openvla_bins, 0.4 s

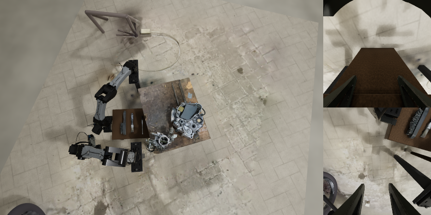R -450 309 1250, 0 25 97, 96 -28 7, 52. L -444 155 1557, 10 24 97, -4 -97 24, 91. Camera 1798, 0 -25 -97

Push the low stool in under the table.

128 128 128 128 128 128 144 139 131 127 128 130 125 253
